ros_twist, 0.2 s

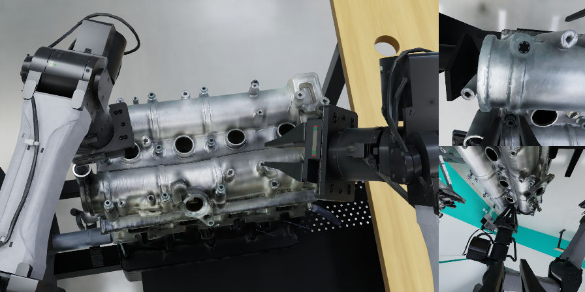R 289 -78 364, 28 74 -61, -93 7 -35, 19. L 365 160 211, 10 3 -99, 24 -97 0, 20. Camera 0 2 987, 44 -2 -90, -1 -100 1

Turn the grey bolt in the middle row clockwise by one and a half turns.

right_twist: {linear: {x: 0.000, y: 0.000, z: 0.000}, angular: {x: 0.00, y: 0.00, z: 0.00}}
right_gripper: {position: 0.020}
left_twist: {linear: {x: 0.001, y: 0.002, z: 0.000}, angular: {x: -0.19, y: -0.04, z: 2.01}}
left_gripper: {position: 0.019}
